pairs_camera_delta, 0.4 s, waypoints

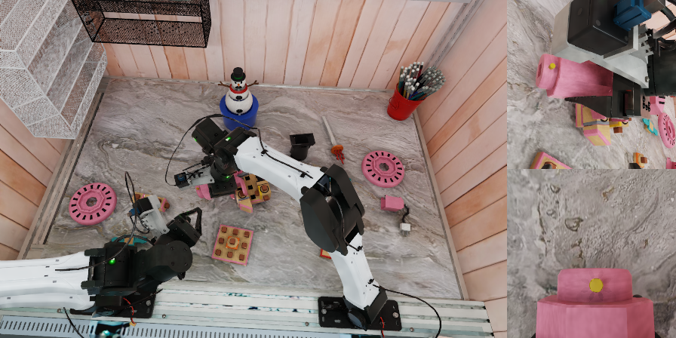R -113 45 866, -34 41 85, -29 -90 32, 60. L -145 111 734, 31 -51 80, 66 -49 -57, 43. Camera 853, 2 -50 -86

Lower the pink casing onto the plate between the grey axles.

R: position x=+3 y=+16 z=+24 rotation rx=-1.9 ry=+2.2 rz=-0.8 grip=-13 | L: position x=+0 y=+0 z=-1 rotation rx=-0.3 ry=+0.3 rz=+0.2 grip=+1
